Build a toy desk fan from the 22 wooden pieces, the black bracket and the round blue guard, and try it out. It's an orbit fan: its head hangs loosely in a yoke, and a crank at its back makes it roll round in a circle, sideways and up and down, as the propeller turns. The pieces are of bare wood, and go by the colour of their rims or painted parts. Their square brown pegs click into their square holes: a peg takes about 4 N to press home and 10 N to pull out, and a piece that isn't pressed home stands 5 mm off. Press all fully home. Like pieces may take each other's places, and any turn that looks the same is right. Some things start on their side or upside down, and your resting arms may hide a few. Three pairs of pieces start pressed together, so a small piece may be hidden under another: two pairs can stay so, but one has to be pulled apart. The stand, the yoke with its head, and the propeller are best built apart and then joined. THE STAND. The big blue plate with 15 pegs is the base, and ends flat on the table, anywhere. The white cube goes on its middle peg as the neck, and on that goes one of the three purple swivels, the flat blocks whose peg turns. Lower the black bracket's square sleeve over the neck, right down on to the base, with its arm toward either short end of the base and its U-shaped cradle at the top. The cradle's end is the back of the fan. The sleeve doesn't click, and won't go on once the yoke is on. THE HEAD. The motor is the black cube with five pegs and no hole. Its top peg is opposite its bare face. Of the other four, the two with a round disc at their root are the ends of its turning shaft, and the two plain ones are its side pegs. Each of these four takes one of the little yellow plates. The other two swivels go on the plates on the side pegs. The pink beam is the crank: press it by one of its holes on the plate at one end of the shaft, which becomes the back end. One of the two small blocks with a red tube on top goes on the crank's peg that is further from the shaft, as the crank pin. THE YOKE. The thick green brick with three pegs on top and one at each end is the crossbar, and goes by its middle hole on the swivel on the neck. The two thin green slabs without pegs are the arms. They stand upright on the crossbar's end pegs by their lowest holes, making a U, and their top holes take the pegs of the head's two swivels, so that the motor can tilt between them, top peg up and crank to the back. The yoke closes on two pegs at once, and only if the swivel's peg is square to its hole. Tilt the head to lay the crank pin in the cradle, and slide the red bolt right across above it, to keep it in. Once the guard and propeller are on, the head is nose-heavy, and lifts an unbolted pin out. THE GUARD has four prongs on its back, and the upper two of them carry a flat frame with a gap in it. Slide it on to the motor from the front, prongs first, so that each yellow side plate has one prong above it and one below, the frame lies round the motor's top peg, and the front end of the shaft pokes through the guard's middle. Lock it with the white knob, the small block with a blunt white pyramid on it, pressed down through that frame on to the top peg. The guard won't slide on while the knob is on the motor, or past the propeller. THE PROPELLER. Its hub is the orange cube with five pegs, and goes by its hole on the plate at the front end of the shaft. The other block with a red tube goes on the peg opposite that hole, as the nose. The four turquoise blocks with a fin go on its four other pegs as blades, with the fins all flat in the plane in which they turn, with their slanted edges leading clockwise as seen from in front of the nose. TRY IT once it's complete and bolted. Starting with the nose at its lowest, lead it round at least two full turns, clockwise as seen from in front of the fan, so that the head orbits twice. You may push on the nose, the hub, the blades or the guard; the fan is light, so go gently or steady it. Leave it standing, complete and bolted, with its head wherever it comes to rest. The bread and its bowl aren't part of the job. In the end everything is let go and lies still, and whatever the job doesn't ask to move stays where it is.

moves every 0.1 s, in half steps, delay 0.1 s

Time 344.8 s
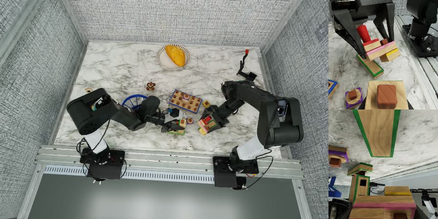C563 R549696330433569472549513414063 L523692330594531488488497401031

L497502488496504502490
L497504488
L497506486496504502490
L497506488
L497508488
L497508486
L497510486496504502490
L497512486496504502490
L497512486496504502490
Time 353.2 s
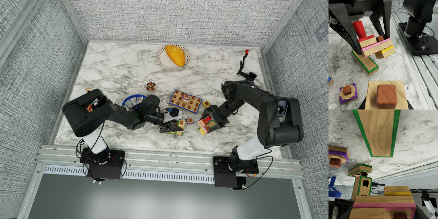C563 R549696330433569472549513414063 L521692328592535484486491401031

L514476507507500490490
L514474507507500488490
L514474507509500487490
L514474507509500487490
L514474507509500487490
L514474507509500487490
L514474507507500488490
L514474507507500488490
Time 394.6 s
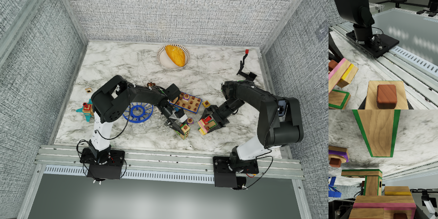C563 R550696330433569472549513414063 L525692322567528431428501431031

L496520496
L494520494498502504516
L494518494498502504516
L494516494498502504515
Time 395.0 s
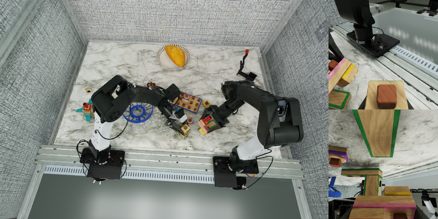C563 R550696330433569472549513414063 L525692322567528431428502431046

L496516496
L496516496
L496514496
L489504509
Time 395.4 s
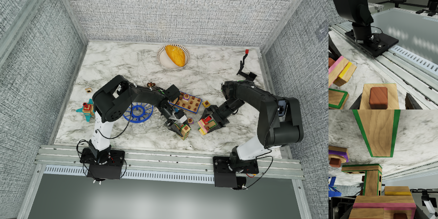C563 R550696330433569472549513414063 L524694322566528431428500431046

L479496521
L464486540
L450478557
L433478574493492522500
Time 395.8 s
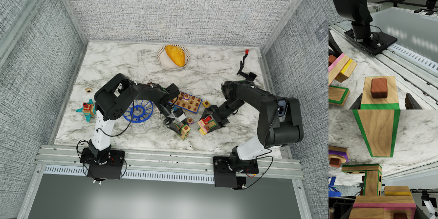C563 R550696330433569472549513414063 L522693325566528430427501432046

L421482577485488545500
L422490569475480576500
L426500559466472596500
L431508550461462609500
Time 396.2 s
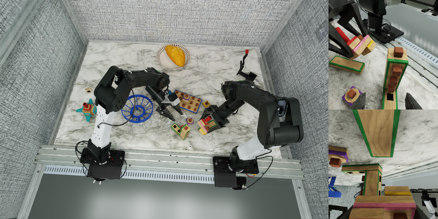C563 R550696330433569472549513414063 L514688342567538436437482424046

L435514554459454615500
L438514560461444615500
L440510566465436614500
L440514566467426612500
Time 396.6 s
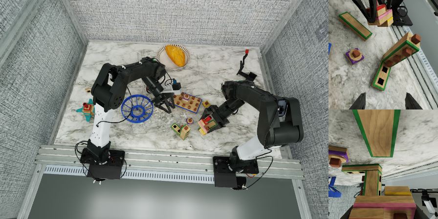C563 R550696330433569472549513414063 L509689352557559442475446420046

L440516566469420608500
L440516568473412604500
L440516570476408600500
L441516574482402595500
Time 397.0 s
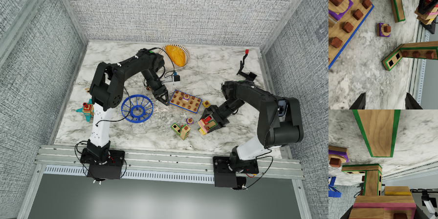C563 R550696330433569472549513414063 L504690362545576453532437429046

L441516574486398591500
L441518576487394587500
L441520578491390583500
L439520578497386578494
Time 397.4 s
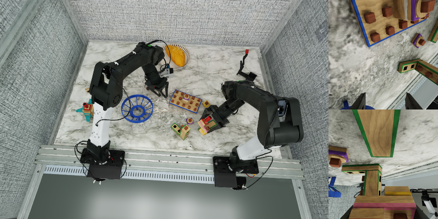C563 R550696330433569472549513414063 L499691373532588466580455460046

L437518578501382574494
L437514580506380570493
L439512586512378565500
L437512586516376559495
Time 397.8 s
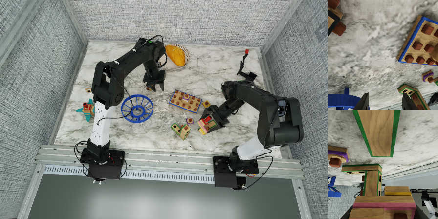C563 R550696330433569472549513414063 L494693382520595478598480502038

L435512586520374557500
L433510584519396545490
L435508586518420537492
L442506562514448527500
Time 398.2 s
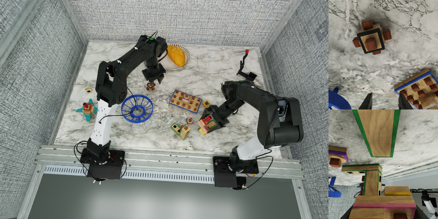C563 R550696330433569472549513414063 L488694394507599492584499554027

L452504537509468521500
L463500516505482516500
L473500512505488514500
L475498512505490512500
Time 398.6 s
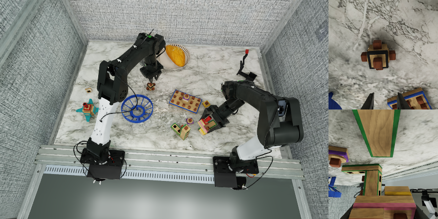C563 R550696330433569472549513414063 L485695397504600493578501562027

L475498514505492512500
L479498511505494510500
L483500511505496508500
L488502505502498506500
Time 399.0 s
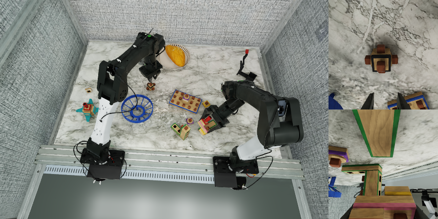C563 R550696330433569472549513414063 L483695399500600496576503565027

L494502502
hold
hold
hold
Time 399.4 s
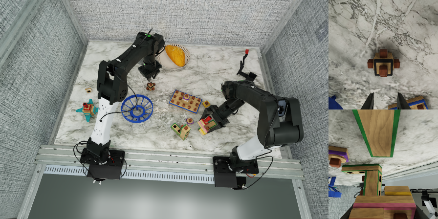C563 R550696330433569472549513414063 L482695399498600496576504565027

hold
L500514498
L500524498
L498538500500498498500
L498542504
L501536508506498496500
L503526512508498495500
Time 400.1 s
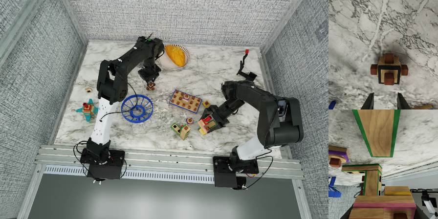C563 R550696330433569472549513414063 L481702398497600493575507565027

L507512512510498495500
L507506514510498493500
L507506512508498495500
L505506510508498495500
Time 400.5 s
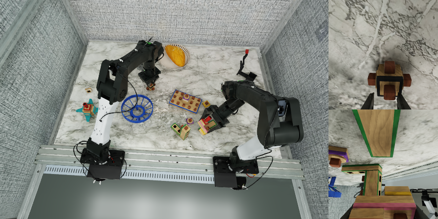C563 R550696330433569472549513414063 L481705398497600494575506566027

L503504508508498495500
L502508506506500496500
L503502508506500496500
L502502506506498496500
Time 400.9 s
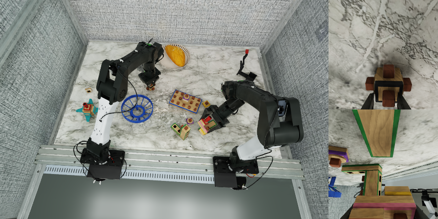C563 R550696330433569472549513414063 L481707398498600495575505566027

L500502506506498496500
L500502506506500498500
L500502506
L500502506
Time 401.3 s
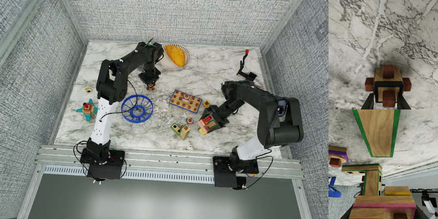C563 R550696330433569472549513414063 L481707398498600496575504566027

L500502506
L500502506
L500502506
L500498506
L502492506
L503492510
L503494512
L503494512
L503496512
L503496512504500498474
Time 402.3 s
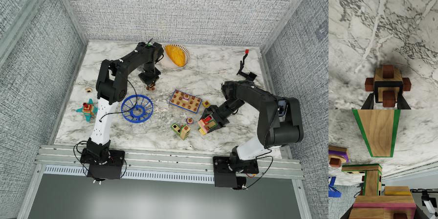C563 R550696330433569472549513414063 L481707398498600496575504566027

L503496512504500498474
L503496510502500498489
L505496508502500498489
L505496508502500498489
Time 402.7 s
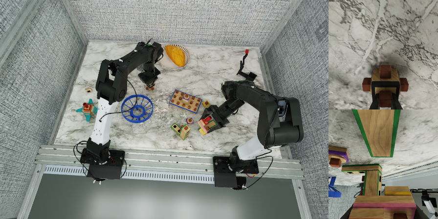C563 R550696330433569472549513414063 L481707399499600497574503567013

L504498504
L502498502
hold
hold
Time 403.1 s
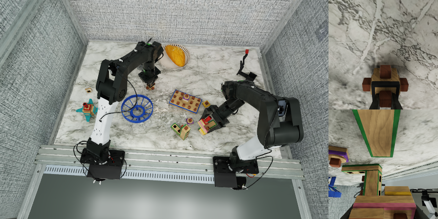C563 R550696330433569472549513414063 L481706400499600497575503567013

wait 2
R496492502512490499490 L502486500
R490484505524478500490 L502470500
R487474509548454503490 L507436484497522492490
R485466515568434506490 L510408461493542486490
R485464521581422507490 L514404435490572475490
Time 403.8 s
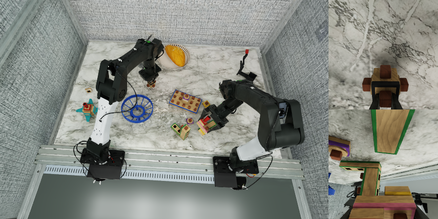C563 R548694329436571472559523423063 L482702401501600498577500564013

R485466521585416507490 L521394423494594464490
R485470523587412507490 L527396416499608454490
R484470527588410504490 L528412408503616450490
R484468533590408504490 L532432404507618447490
